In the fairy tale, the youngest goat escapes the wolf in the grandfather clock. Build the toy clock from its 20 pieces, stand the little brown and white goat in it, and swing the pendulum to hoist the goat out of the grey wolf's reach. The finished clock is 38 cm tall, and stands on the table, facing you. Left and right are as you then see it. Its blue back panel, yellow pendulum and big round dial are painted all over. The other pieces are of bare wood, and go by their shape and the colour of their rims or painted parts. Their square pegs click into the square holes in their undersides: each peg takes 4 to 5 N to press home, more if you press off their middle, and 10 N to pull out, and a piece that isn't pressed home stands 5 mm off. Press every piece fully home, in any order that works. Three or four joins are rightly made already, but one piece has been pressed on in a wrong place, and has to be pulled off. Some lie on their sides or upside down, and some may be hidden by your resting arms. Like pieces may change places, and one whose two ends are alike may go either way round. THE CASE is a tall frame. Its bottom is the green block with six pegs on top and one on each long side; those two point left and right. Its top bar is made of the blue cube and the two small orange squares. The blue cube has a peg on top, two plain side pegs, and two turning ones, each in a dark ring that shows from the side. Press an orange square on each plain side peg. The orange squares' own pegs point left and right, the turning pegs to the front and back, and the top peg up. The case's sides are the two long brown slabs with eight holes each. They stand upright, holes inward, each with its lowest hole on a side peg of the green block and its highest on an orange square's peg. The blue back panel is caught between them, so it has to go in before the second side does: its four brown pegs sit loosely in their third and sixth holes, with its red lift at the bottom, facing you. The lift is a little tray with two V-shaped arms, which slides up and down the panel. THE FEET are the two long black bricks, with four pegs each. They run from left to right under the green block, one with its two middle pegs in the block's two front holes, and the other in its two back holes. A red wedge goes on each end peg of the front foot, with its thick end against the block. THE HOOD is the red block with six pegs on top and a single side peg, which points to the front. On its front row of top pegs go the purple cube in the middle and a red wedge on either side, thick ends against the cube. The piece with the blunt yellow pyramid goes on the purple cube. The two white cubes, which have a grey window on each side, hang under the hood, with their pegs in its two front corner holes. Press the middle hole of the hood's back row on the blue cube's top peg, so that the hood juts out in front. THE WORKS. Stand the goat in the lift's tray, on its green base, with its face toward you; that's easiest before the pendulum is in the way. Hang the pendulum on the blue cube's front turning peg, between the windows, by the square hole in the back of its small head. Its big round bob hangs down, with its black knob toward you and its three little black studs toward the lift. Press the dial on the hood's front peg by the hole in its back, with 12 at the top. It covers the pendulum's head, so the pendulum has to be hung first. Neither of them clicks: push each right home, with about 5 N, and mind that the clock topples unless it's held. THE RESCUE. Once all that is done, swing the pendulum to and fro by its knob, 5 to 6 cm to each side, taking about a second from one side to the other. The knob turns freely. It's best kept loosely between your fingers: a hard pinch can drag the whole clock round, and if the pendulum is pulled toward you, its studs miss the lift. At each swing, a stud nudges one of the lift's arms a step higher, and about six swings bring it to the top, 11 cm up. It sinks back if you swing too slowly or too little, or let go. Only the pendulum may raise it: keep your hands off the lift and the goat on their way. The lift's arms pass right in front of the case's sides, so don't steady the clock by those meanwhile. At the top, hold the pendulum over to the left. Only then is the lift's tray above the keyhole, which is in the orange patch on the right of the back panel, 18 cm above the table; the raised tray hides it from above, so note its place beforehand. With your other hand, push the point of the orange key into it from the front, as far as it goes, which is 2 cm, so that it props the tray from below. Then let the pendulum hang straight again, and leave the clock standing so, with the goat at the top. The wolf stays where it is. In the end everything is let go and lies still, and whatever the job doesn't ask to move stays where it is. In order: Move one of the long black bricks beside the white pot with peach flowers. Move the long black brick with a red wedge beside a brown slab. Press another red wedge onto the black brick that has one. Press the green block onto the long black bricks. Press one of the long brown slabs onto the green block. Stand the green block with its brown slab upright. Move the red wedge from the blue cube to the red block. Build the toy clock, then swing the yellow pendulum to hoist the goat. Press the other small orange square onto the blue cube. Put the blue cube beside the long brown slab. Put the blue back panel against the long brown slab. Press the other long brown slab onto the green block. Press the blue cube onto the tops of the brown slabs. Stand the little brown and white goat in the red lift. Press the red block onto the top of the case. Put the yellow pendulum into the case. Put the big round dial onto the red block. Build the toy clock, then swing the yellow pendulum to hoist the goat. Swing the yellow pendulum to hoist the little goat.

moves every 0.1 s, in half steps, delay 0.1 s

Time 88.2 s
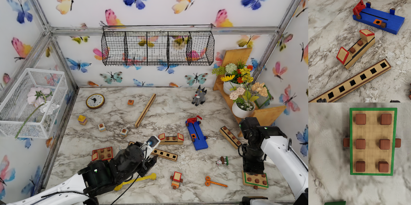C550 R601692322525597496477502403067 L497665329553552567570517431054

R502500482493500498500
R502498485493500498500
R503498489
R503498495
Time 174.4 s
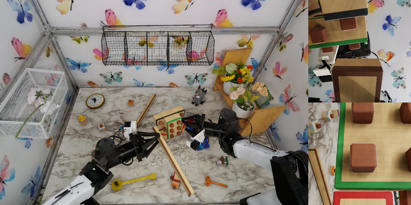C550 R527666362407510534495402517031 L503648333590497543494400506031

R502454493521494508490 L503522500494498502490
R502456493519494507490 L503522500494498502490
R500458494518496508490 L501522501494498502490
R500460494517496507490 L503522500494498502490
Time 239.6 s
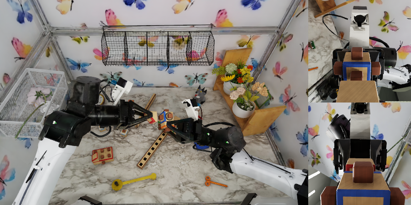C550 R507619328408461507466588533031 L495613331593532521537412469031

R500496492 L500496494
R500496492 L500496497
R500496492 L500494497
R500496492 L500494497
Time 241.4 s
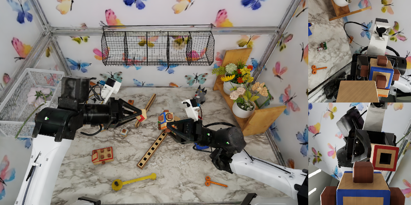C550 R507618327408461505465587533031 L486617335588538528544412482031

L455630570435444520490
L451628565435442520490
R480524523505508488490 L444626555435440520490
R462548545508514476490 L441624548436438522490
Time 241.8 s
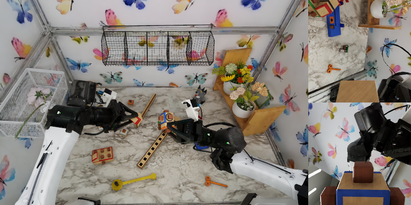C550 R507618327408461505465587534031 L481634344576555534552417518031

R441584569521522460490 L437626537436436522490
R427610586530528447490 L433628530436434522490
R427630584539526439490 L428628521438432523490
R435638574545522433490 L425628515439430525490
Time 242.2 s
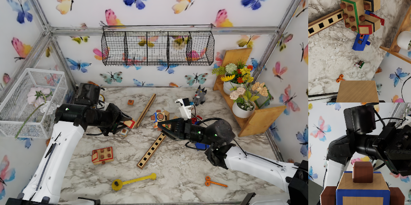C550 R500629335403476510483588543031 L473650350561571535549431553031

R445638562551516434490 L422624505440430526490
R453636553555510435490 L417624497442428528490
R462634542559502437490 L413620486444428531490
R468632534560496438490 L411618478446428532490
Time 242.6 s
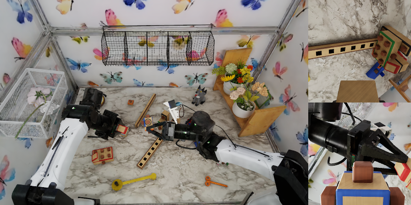C550 R492648343401503514512577562031 L464666352543585530535454582031

R474628525560488438490 L408614469448428535490
R480624520562482440490 L406610463448426538490
R488622511560474441490 L413602468453428534490
R494622505557468441490 L419596475458428532490
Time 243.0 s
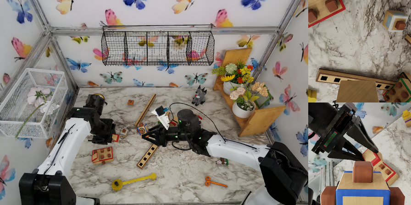C550 R488665346405527513526552581031 L453680350523595520512477597031

R496614501557462447490 L436594476463438525490
R497604500558458451490 L449592476469446519490
R499586499553460461490 L464580465474462515490
R499572499547462469490 L473570455474476513490
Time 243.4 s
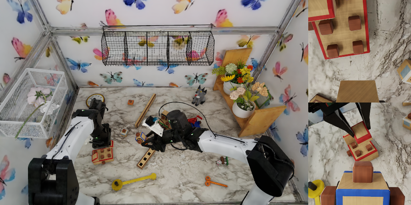C550 R486680346412547508520522595031 L446692349510599510487491599031

R496550501537468478490 L480546462480484510490
R493536504531474483490 L482532468484488509490
R494524505520482490490 L487516474487490509490
R496518504512490492490 L493508471487492509490
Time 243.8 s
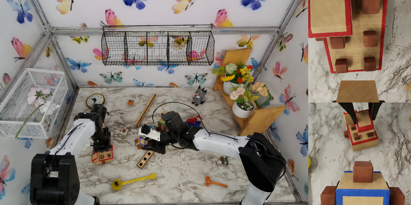C550 R486686345416554504507503600031 L446697347509599507482495598031

R498516504505494493490 L492508470485494510490
R498514504502496496490 L492508470485494510490
R496510498 L490508471487494509490
R495506491 L490508474487496509490
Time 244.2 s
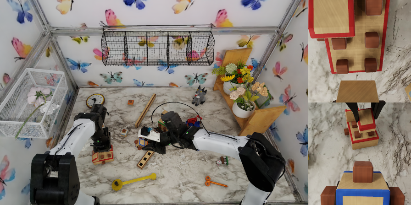C550 R486687345416555504504498600031 L445697347509599506480496598031

R496508493 L490508474487496509490
R498506494 L490508474487496509490
R500506500 L490508474487496509490
R501506501 L490508474487496509490
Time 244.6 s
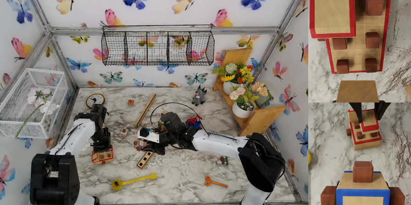C550 R485687344416555504503498600031 L445697347509599506480496598031

R501506501 L490508474487496509490
R501506501 L493508477488496508490
R500506500 L495506483493498507490
R501506501 L496504490
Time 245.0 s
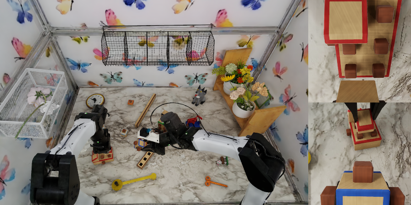C550 R485687344416555504503498600031 L445697344506600502479499598031

R501506501 L498504494
R500504500 L498504494
R500504500 L499504493
R501504501 L499504493
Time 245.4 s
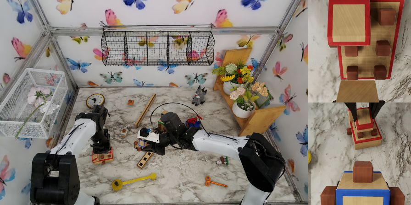C550 R485687344417555504503498600031 L444697344504600502478499598031

R501504501 L500504494
R500504500 L500504494
R501504501 L500504494
R500504503 L499504493
R501504501 L499504493
R501504501 L499504493
R500504500 L499508493
R501504501 L500512492
R501504501 L500514492497500503490
R500504500 L500518492
R500504500 L499518493
R501504501 L499520493498500504490
R500504500 L499516496
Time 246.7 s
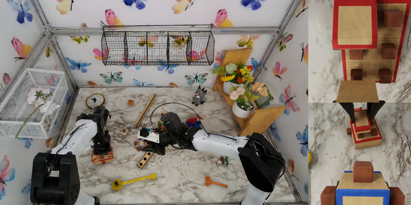C550 R485687344417555504503498600031 L444699343503600500478500598031

R500504500 L500512500
R501504501 L499510499
R500504500 L499510499
R500504500 L500510497
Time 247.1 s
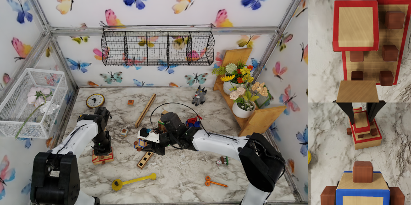C550 R485687344417555504503498600031 L445699343502600501478500598031

R501504501 L500510497
R500504500 L500510497
R501504501 L500510497
R500504500 L500510497
R500504500 L500508497
R500504500 L499504499
R500504500
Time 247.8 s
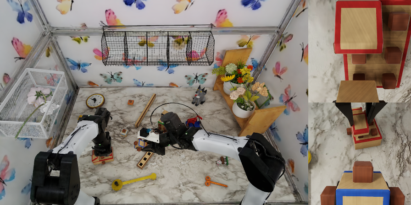C550 R485687344417555504503498600031 L445700342502600500478500598031

R501504501
R500504503
hold
hold
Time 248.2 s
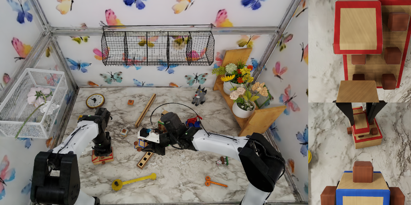C550 R485687344417556503503499600031 L445701342502600500478500598031

hold
L500502500
L499504501
L499504501
L499506501499498501490
L499504501
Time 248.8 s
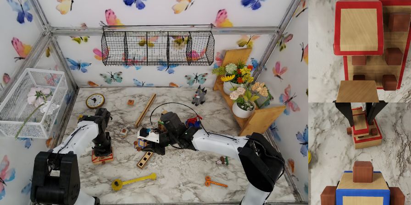C550 R485687344417556503503498600031 L445701342502600500478500598031

L499504501
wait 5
L500502503
hold
hold
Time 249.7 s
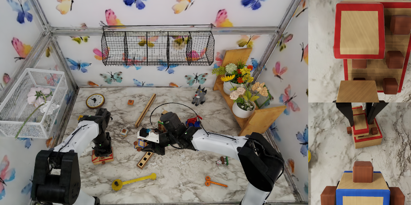C550 R485687344417556503503499600031 L444702342501600499478501597031

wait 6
L500502500
hold
L500504500
L501506499
L500508497
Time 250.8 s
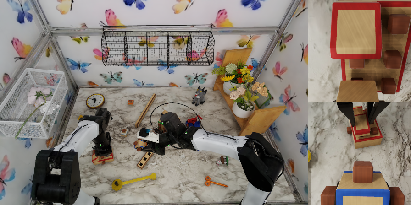C550 R485687344417556503503499600031 L444702343501600500478500597031

L500508497
L500510497
L500510497
L501510499
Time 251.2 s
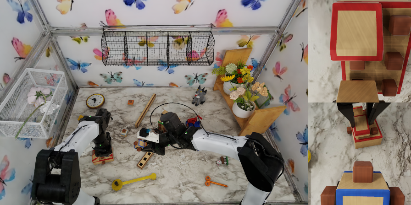C550 R485687344417556503503499600031 L444703343501600500478501597031

L501508499
L500506500
L501504499
hold
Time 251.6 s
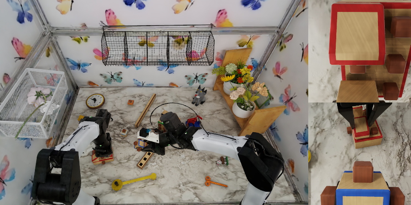C550 R485687344417556503503499600031 L444704343501600499477501597031

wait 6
L499512496497502503490
L498522491494502502490
L498526486493500504490
L497528481490500504490
L496526477487500503490
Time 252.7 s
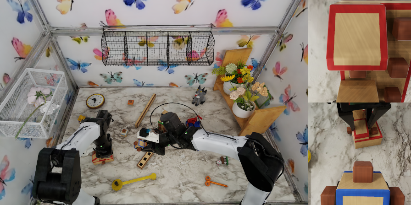C550 R485687344417556503503499600031 L444705343500600499478501598031

L496532471483500502490
L496532471484500501490
L496532471484500501490
L496532471484500501490
L496532471484500501490
L497524479489500499490
L498514489493500498490
L500508494496500498490
L501500501500500497490
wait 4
L500500500500500497524
L501500501500500497524
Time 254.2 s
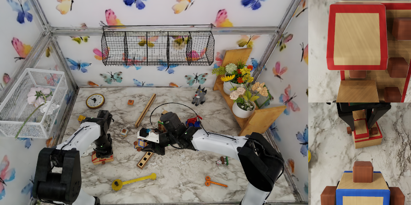C550 R485687344417556503503499600031 L445705343500600500478500598033

L503500500499500499518
hold
hold
hold
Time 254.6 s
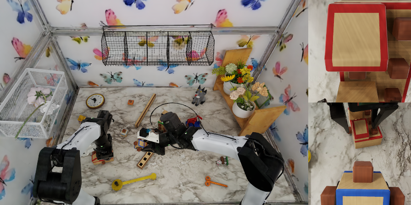C550 R485687344417556503503499600031 L445705343500600499478501598053

hold
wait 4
L498486489
L494474478496500501500
L487454479498500504500
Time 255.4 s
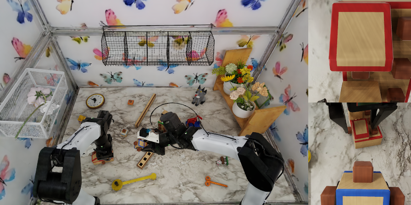C550 R485687344417556503503499600031 L445705342500600498478502597053

L482436486501502507500
L463434525512508516500
L444442558515514526500
L424460595518524535500
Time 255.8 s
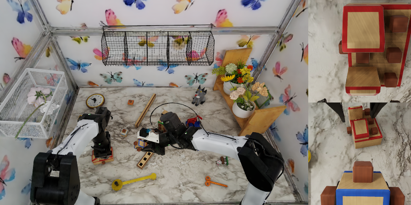C550 R485687344417556503503499600031 L443697343498600500479500598053

L414476620513532542500
L408486628510536545500
L403486632509540546500
L398480626508540549500
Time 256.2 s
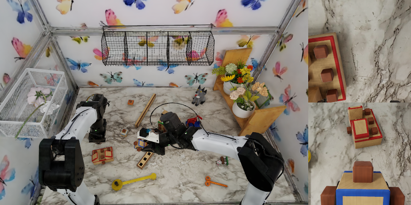C550 R485687344417556503503499600031 L433694360483598506493492599053

L394478624507540550500
L394482616501540550500
L393488611497538548500
L404492594495534542500
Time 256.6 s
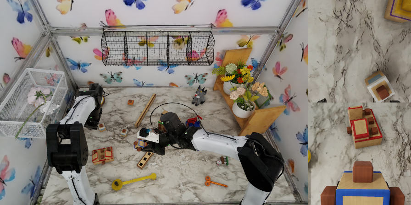C550 R485687344417556503503499600031 L420693379467593513513492599053

L415494579495530537500
L436494557496524528500
L449492545499520523500
L464490529500514518500
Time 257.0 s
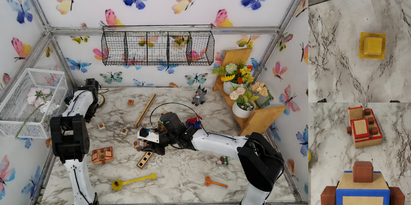C550 R485687344417556503503499600031 L410695389457589514528499596053

L473490521502508514500
L478490517505504512500
L479490516505500509500
L486486518505500509500
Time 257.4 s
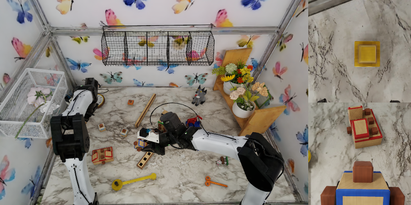C550 R485687344417556503503499600031 L409694390456588515533501594053

L493478519505498509500
L492480518505498509500
L492486512502498509500
L487494506502498509500
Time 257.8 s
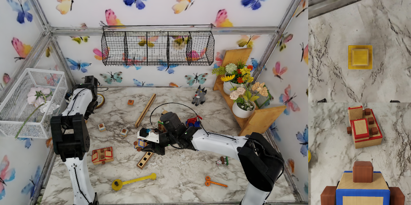C550 R485687344417556503503499600031 L408692392455588516533499594053

L490496506502498509500
L488496508502498509500
L488496508502498509500
L490496509504498507500
L490496509504498507500
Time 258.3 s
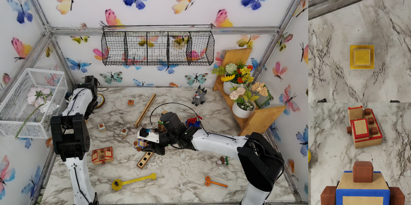C550 R485687344417556503503499600031 L408692392455588516533500594053

L490496509504498507500
L490496509504498507500
L490496509504498507500
L490496509504498507500
L490496509504498507500
L493498507502498506500
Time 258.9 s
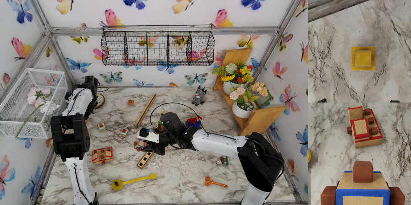C550 R485687344417556503503499600031 L408692392454587515532501595053

L495496507
L498496507
L500496508
L500496508
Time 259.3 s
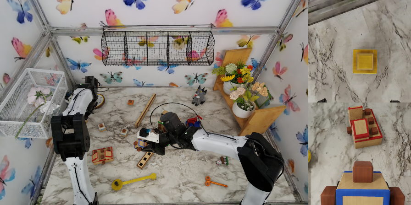C550 R485687344417556503503499600031 L407692392452587515532502595053

L500496508
L501496507
L501496507
L500496506
L501496507
L501496507
L495510507
L491526505
L485542508504502499500
L486558505
L484558512
L481556514
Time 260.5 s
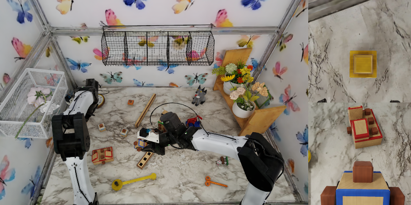C550 R485687344417556503503499600031 L406697393452586516532501595053

L478554514
L478554511
L480546510
L482542510
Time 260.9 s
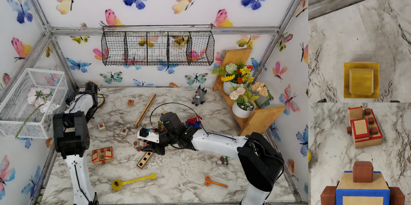C550 R485687344417556503503499600031 L403705394451586516532500595053

L487534506
L490528504
L493520501
L496516498
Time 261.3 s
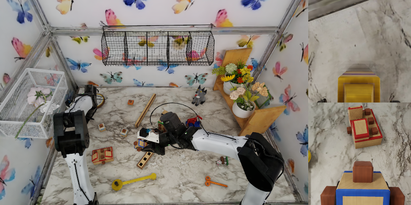C550 R485687344417556503503499600031 L401708396451586517532500595053

L494502502
L493490507
L493490507
L494492505
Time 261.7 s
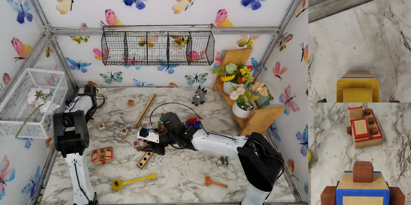C550 R485687344417556503503499600031 L401708396451585517532500595053

hold
L499504499
hold
hold
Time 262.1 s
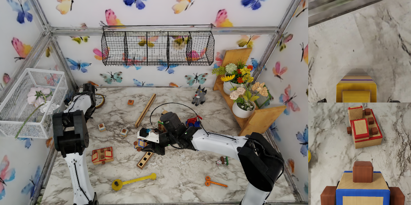C550 R485687344417556503503499600031 L400707396452586517533500595053

hold
hold
hold
hold
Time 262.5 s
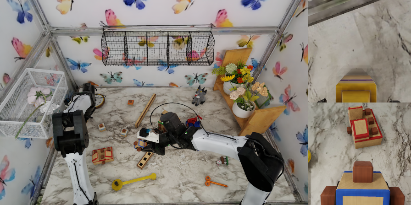C550 R485687344417556503503499600031 L400707397453586517533500594053

hold
L499498501501500501462
L499498501501500501462
L499498501501500501480
